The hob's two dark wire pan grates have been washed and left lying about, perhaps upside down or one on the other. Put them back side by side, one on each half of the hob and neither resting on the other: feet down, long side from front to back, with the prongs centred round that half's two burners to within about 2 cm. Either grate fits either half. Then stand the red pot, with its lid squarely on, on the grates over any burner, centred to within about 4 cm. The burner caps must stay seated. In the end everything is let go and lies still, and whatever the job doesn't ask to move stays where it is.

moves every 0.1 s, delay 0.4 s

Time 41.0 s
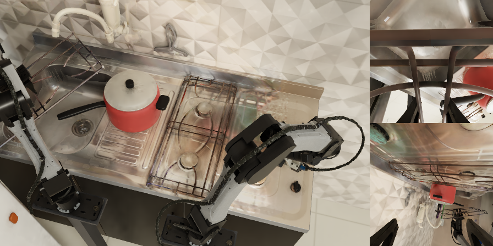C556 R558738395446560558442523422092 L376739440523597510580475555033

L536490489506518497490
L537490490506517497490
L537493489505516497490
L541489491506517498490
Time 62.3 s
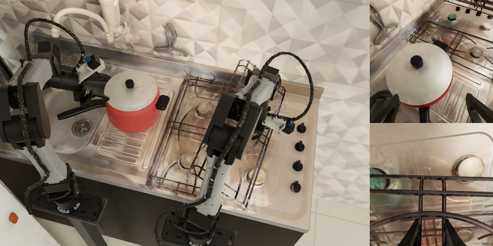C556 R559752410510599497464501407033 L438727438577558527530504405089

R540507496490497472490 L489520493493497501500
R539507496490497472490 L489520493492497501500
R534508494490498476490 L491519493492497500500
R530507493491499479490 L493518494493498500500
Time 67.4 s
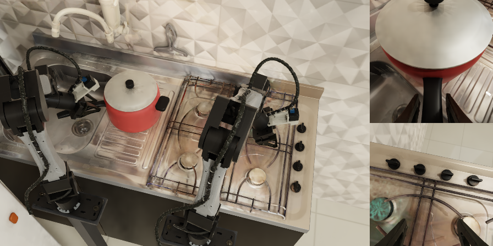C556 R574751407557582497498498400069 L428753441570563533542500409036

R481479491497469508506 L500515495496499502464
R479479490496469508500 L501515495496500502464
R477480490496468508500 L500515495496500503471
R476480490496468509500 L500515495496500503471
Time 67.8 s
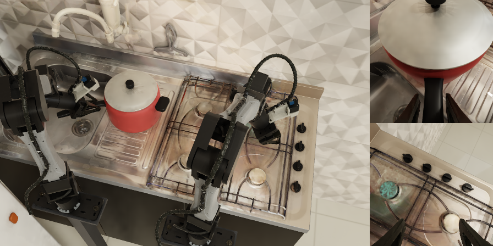C556 R571739404556582511524497403074 L428753441570563533542501409036

R476479491496468509506 L506503495497501498471
R477475492498468508506 L511492496499502493490
R476471494499467508506 L514483496500502490490
R476470494500467508500 L517474497501503487490
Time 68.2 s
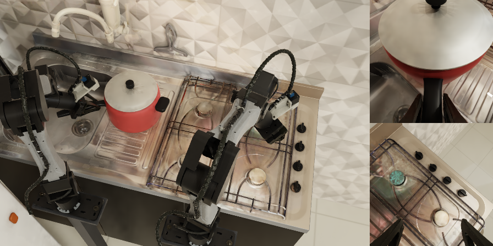C556 R568729400550584522548495412078 L428753441570563533542501409029

R475470494500467508505 L519467496502504485490
R474472494500467508500 L521459496502504482490
R472472493500466508505 L521447497502504482490
R471471493500466508500 L520434498502503482490
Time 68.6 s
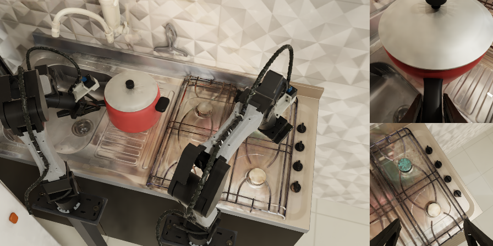C556 R566721396541586531569493428085 L428753441570563533542501409029

R472474494500469508500 L519423499503502483490
R475484498501477508500 L519427502506502483490
R476490499501479509500 L519419506509502483490
R480498501501485510500 L521424509513502482490
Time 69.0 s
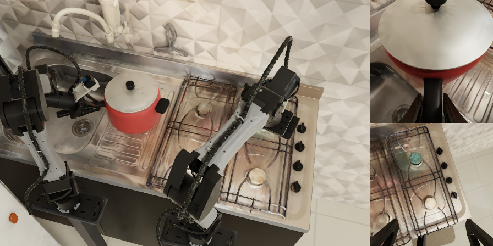C556 R563711393530588537585492448091 L428752440571564531541499409029

R484498503502489509500 L522428512515503481490
R486500505503492508500 L524432513517503480490
R487501506503494507500 L524433515518503479490
R489500507504496507500 L524434516519503479490
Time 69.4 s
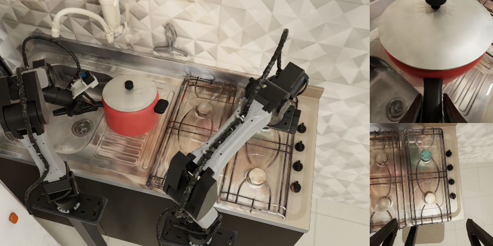C556 R560704390522589541594492466091 L427747437568569524542490410029

R490500507504497507500 L524434516519503479490
R491500507504497506500 L524436516519503478490
R493499505503498505500 L524442514518504478490
R495498504502498503500 L524452511514504477490
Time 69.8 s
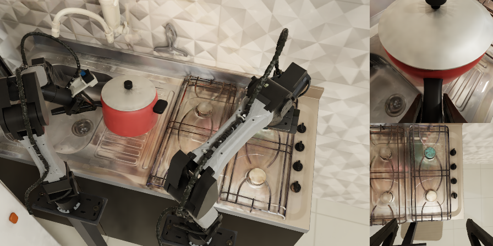C556 R559704390518590541596494471091 L426746436567571523543489410029

R498498502 L524463506511505476490
L525470503508505476490
L524472502507505477490
L523472502507505477490
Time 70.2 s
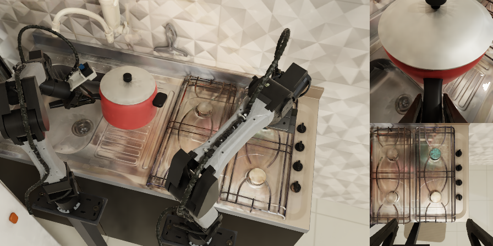C556 R557704391513589543596499474091 L426739439565570529543497410029

L522474502507505478490
L521475502506504479490
L520476501506504480490
L520476500506504480490
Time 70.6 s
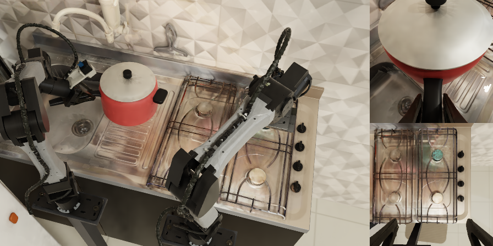C556 R556703392511589544597501474091 L427737440567568530543498410029

L521477499505504480490
L521477499504504480490
L521477498504504480490
L521477497504504480490
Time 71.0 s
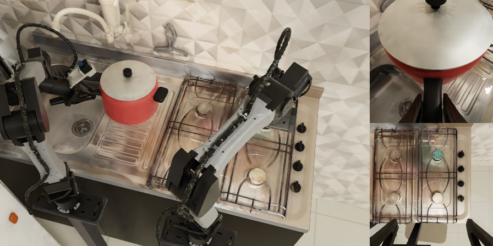C556 R556703392511589544597501475091 L427736440567567531543499410029

L521477497504504480490
L521476498504504480490
L521475499504504480490
L520474500505504480490
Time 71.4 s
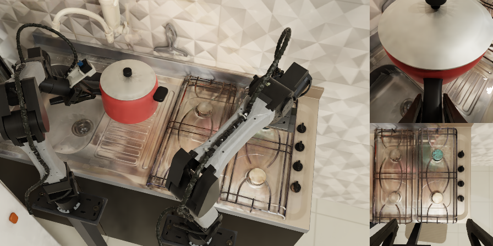C556 R556703392511589544597501475091 L427736441567567532543500410029

L520474500505505480490
L528468499505503483490
L536462499505502485490
L546453499506501487490
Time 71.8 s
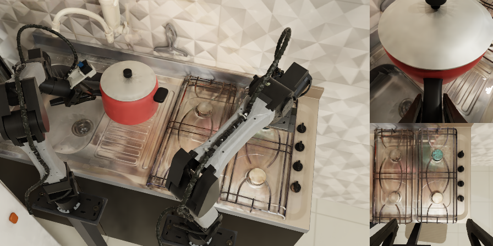C556 R556703391511589544597500475091 L427737440567567531543499410029

L549447499507499489490
L548450504508496492490
L545457510510492494490
L530469515509492496490
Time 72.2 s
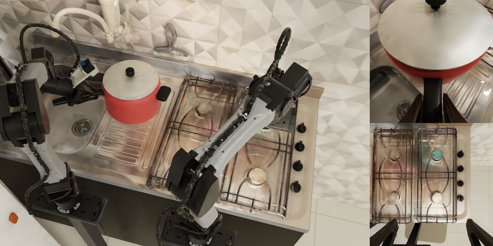C556 R556703391511589544597500474092 L431735440568566531544497410029

L528472523512490497490
L530470530517488497490
L527467536522487498490
L533457538526487496490
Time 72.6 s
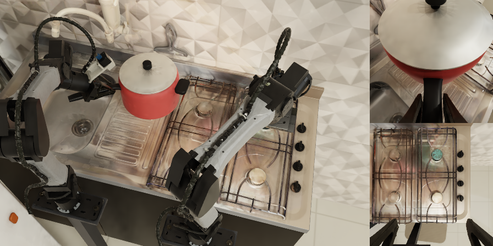C556 R556703391511589544597500474092 L447725436570564532544496410029

L538447541529487493490
L529443543531489492490
L517441545531491491490
L507440546532492491490
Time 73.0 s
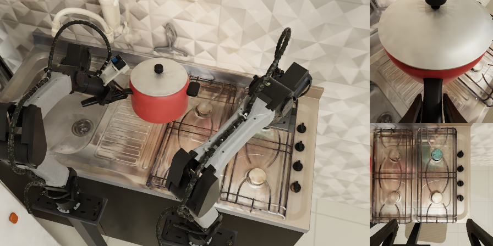C556 R556703391511589544597500474092 L455728434565569532552491415029

L502441547532492492490
L502441547533494493490
L503441546534495493490
L504442544533496493490
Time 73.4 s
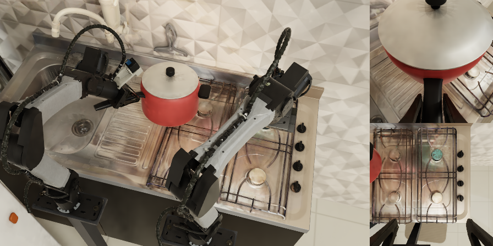C556 R556703391511589544597500474092 L464730432563571533555490417029

L517442543533495492490
L533443540531494490490
L546445538528491489490
L541449533525494489490
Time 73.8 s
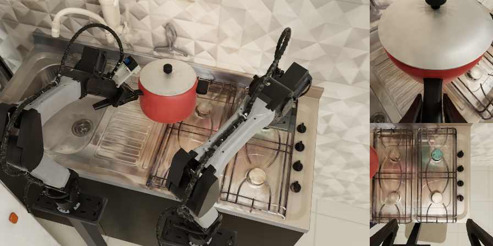C556 R556703391511589544597500474092 L462728434561570537558492419029

L539449534524493487490
L541448537524489486490
L532449543525488487490
L523449548526488487490
